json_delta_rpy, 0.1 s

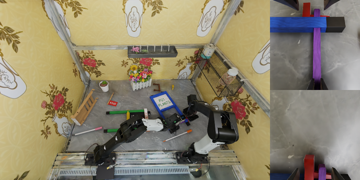R 285 -370 36, 13 -19 -97, -93 -38 -5, 46. L 230 -257 21, 30 -64 -71, -93 -37 -6, 10. Camera -140 64 889, 65 0 -76, -1 -100 -1

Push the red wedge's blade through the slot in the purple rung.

{"right": {"position": {"x": 0.4, "y": -0.1, "z": -1.5}, "grip": 0.49}, "left": {"grip": 0.00}}
